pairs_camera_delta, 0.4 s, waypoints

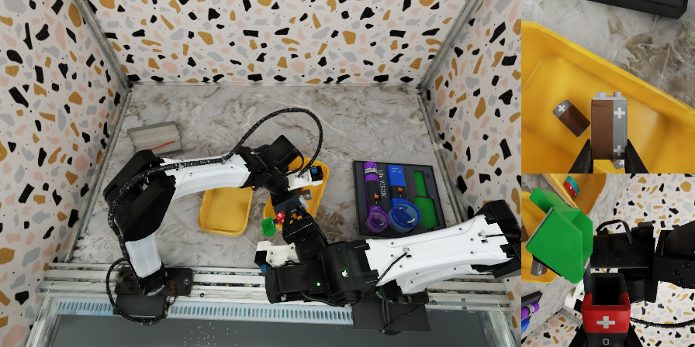R 74 81 645, -21 -63 75, -48 -60 -64, 27. L 97 64 837, 54 38 75, 13 84 -52, 26. Camera 842, -2 -50 -87

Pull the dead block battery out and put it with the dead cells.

R: position x=+4 y=-3 z=+1 rotation rx=+3.3 ry=+3.3 rz=-0.8 grip=-13 | L: position x=-1 y=-1 z=+4 rotation rx=+0.8 ry=-2.1 rz=+0.6 grip=-14
